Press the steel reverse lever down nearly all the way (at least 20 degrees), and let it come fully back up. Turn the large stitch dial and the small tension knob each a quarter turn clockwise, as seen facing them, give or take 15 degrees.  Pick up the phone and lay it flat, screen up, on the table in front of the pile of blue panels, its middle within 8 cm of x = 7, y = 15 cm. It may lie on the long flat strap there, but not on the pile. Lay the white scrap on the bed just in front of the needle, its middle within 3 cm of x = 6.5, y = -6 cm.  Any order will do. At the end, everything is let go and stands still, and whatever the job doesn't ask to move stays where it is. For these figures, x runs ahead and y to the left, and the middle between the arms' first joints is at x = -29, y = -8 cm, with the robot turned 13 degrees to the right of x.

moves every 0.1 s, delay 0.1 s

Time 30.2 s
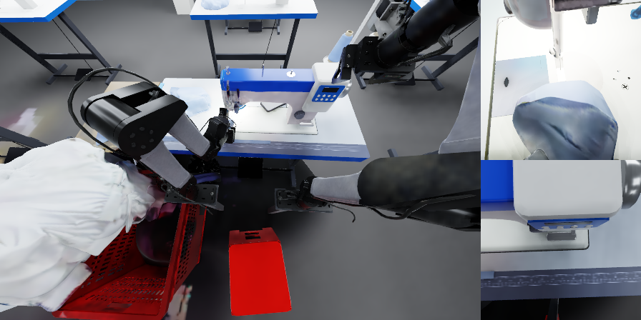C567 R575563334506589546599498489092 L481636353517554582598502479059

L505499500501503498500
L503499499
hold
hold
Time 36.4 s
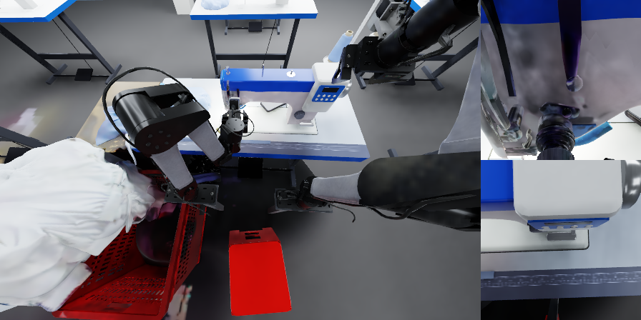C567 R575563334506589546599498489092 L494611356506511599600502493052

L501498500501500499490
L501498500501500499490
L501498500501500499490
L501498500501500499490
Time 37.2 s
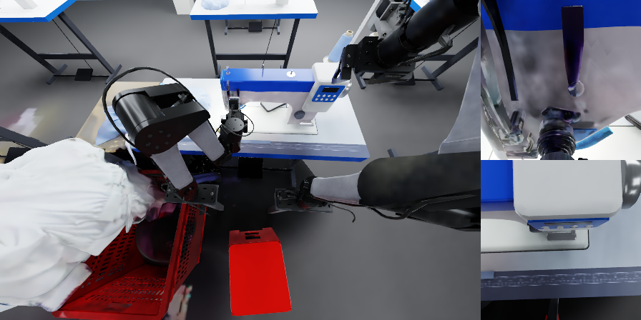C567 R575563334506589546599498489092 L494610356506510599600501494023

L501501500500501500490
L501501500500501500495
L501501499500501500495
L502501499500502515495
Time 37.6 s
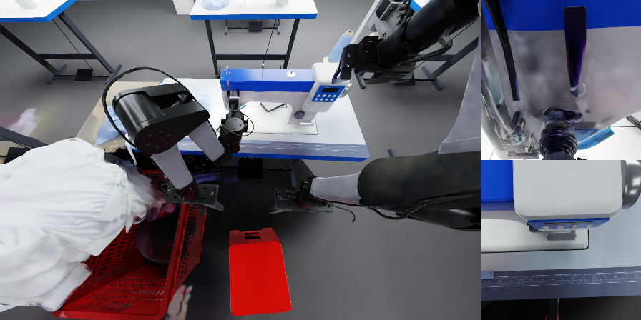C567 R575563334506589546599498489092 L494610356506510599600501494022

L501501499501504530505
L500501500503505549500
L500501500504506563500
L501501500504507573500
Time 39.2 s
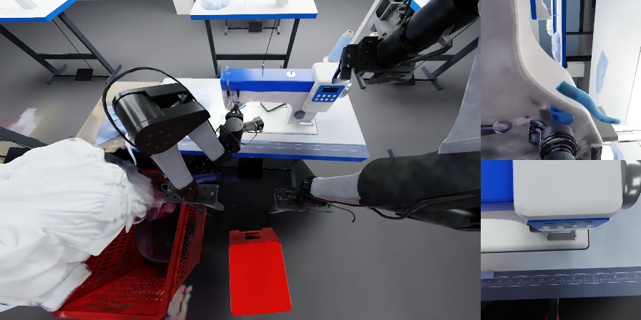C567 R575563334506589546599498489092 L494610356507509599498600491022

L500503500
L500503500
L500503500
L500503500
L500503500
L500503500
R502503510507499499460 L500503500499500501520
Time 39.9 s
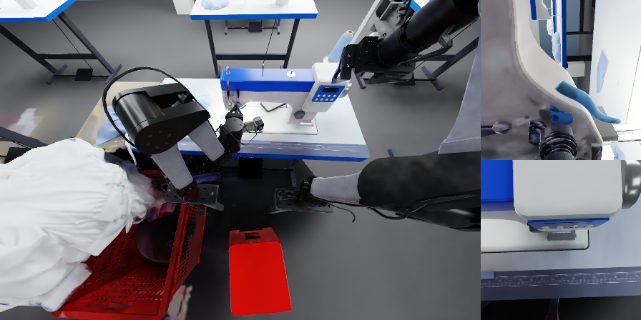C567 R575563334506589546599498489092 L494610356507509599498600491022

R503506520515499498460 L500503500499500501520
R503513522519499498460 L500501491499502500513
R503511522522498498460 L500497482500504498500
R504510523525498497460 L497493476499507490500
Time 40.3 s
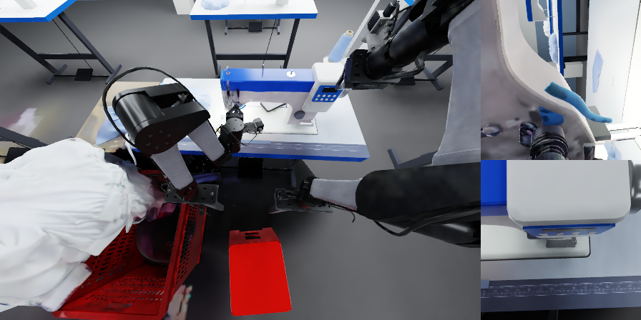C567 R575571336507585552599498489024 L494612355508512599495599488041

R504511526526498497475 L494488474498509482500
R503515527529497496493 L486484482497506474500
R504517529532497495500 L481484489496503470500
R504518528533497495500 L477490493493501471500
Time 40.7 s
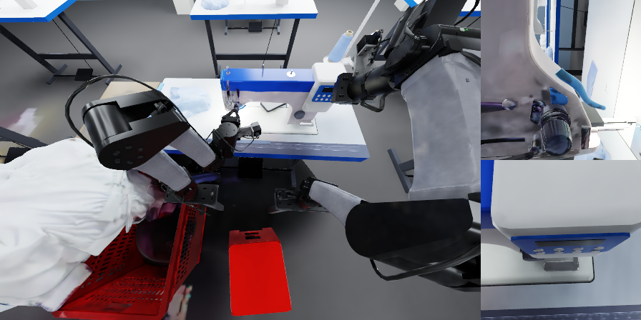C567 R575584339508575566599499489000 L492608349518512598510598486042

R504515529535497495500 L473495495491500473500
R504500527530497495500 L480500494492501479500
R504499525530497495500 L481504493491501480500
R504499524531497495500 L480507493489501480500
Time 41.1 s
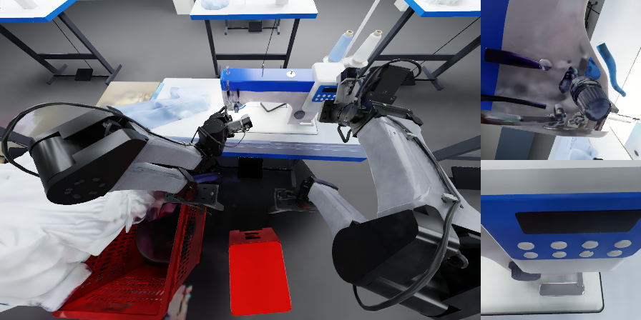C567 R576596342508563577600499490000 L485605349519514597530594481042

R502500517526498496500 L482505494491500483500
R501501516525498496500 L483505494490501481500
R503497518528498495500 L484510493488502480500
R502507515525498496500 L480506496487501477500
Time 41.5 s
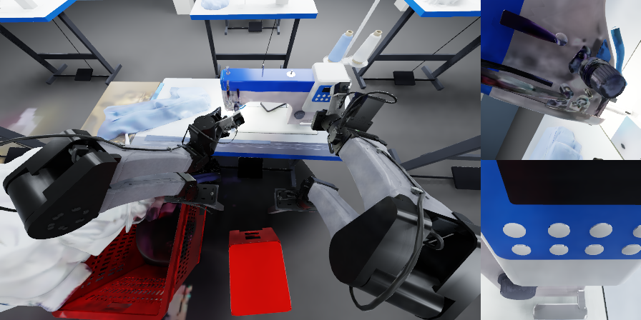C567 R576605344509549587600497491000 L479605349521519596544586474042

R502511512522499497500 L483500497487502474500
R502501512521499497500 L487497500486503472500
R503494512520499497500 L491492502487504471500
R502491510518499497500 L494484507488505470500
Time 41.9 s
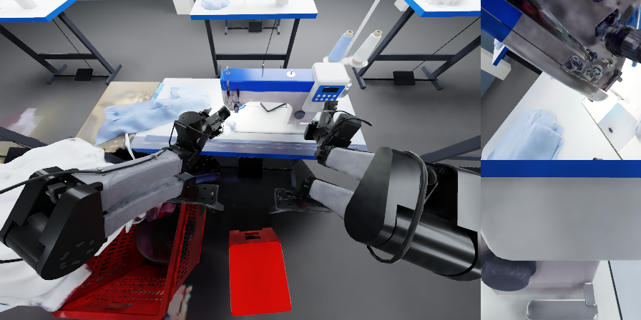C567 R576619345509541591600498491000 L470605349523527593564568464042

R502491508515499498500 L496481508488506470500
R500497504510499499500 L497481510487506471500
R499504501506499501500 L499482511487507472500
R499501500505499501500 L500486512485508473500
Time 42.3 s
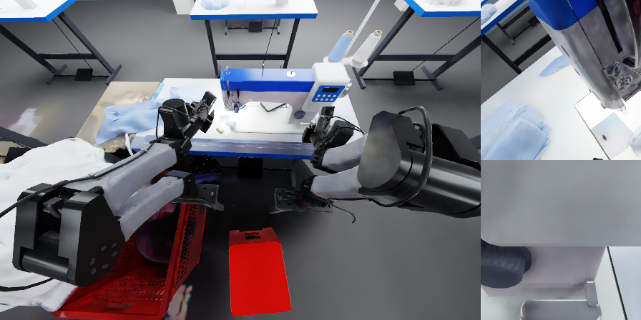C567 R576623345509538592600498491000 L466601353530531590577547458042

R499496501505499501500 L499487513484508474500
R499488503507499500500 L500486514484508474500
R499489502506499500500 L501485515484508474500
R499491501505499500500 L502487515483508475500
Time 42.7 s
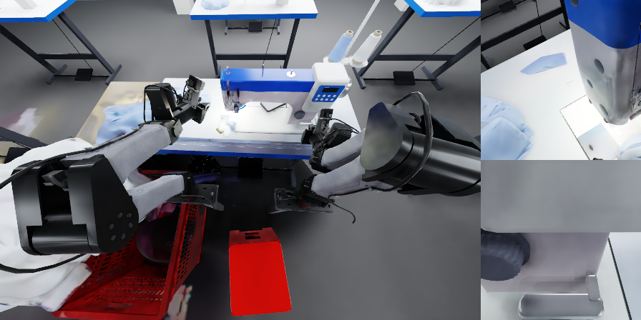C567 R576625345509538592600498491000 L462599359541538583584520449042

R498493501504499501500 L502488515483508476500
R498495500503500501500 L502488515483509477500
R499497500 L501488514482509477500
L501488514481509476500
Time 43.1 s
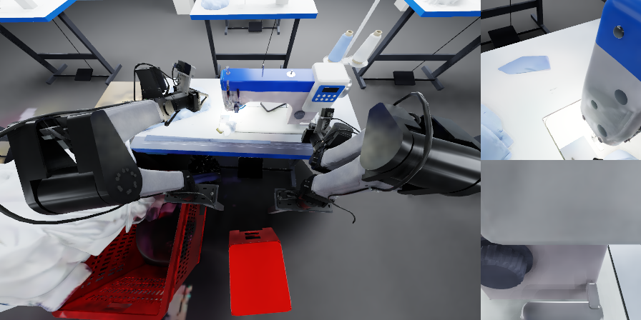C567 R576623346509534594600499491000 L461596367554542573582492444042

L501489513480508476500
L501490513480508476500
L500490513479508476500
L500490513479508475500
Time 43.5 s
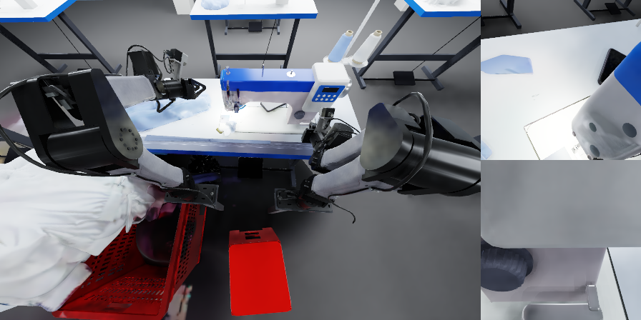C567 R576622346509534594600499491000 L459594374567542562575466443042

L500489512479509475500
L500489511478509475500
L499489510478509475500
L498489510478508475500
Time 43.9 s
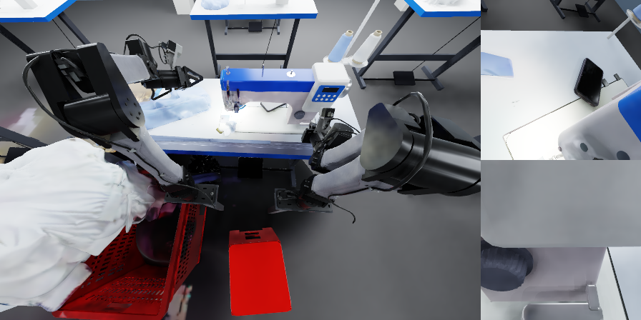C567 R576622346509534594600499491000 L457591383578537550561442447042

L499490508479508476500
L501492502484506481500
L501493500488505485500
L500493499491504487500
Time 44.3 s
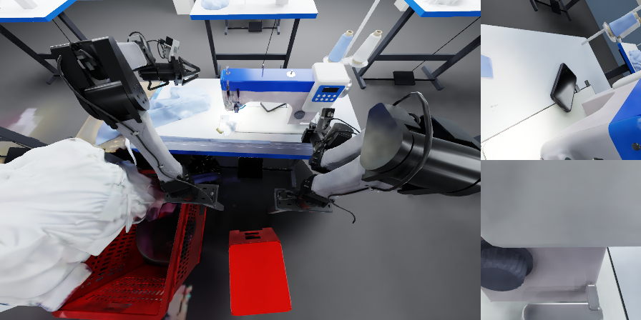C567 R576622346509534594600499491000 L455589389587530540547424455042

L498492504494503489500
L498495503495502491500
L498497501496502493500
L498497502498501495500
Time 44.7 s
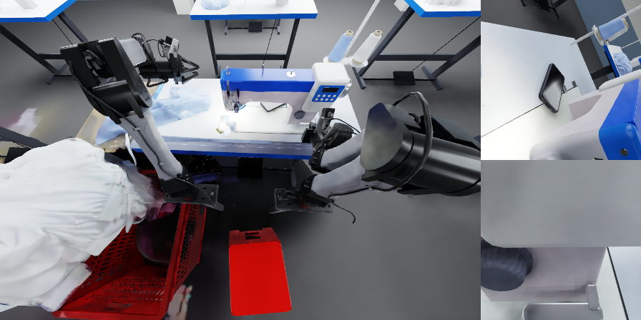C567 R576622346509534594600499491000 L455588391589526536541419459042

L497497504499501496500
L496498504499501496500
L496498505500501496500
L497499501500501496500
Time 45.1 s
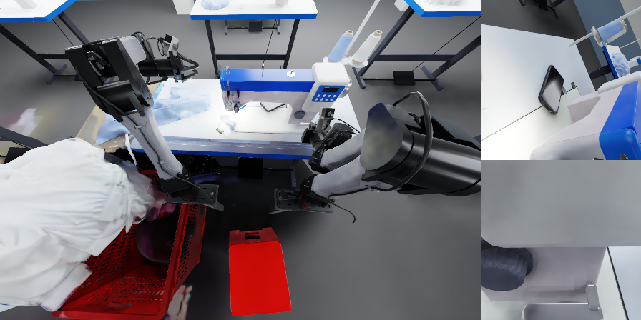C567 R576622346509534594600499491000 L454588394590526536540418458042

L499500498499501496500
L500499498499501496500
L499498498499500496500
L499498498500500496500
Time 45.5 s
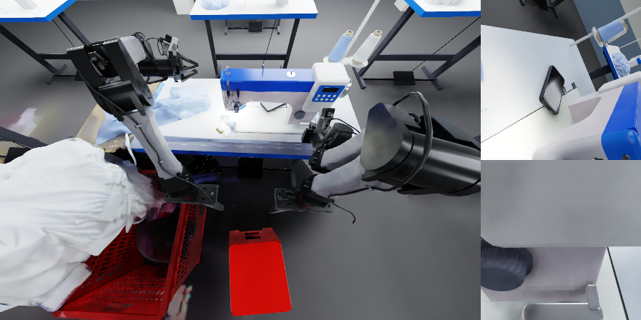C567 R576622346509534594600499491000 L454588394590526535540418459042

L499498498500500496500
L499499498499500497500
hold
L501502499
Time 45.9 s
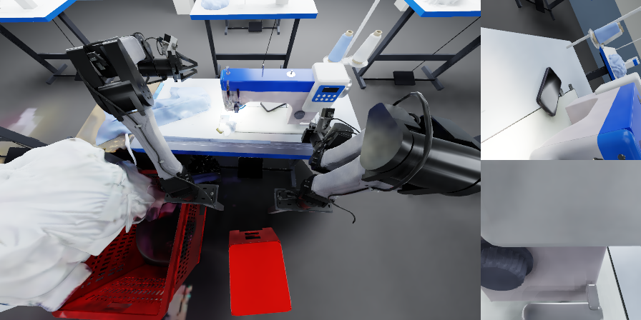C567 R576622345509534594600499491000 L453587394590524536538418458042

L501502499
L501503499
L501502500
hold
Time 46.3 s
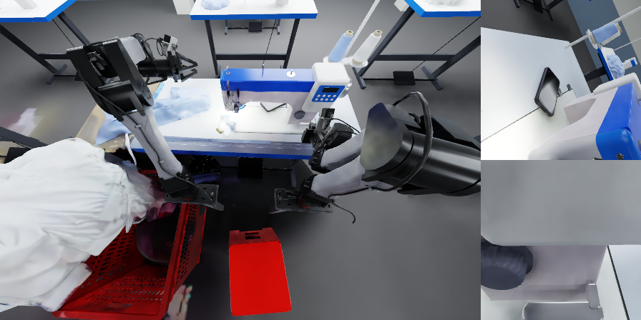C567 R576623345509534594600499491000 L453587393591523535537417459042

hold
hold
R503497509503501499500
R505494518505502498500
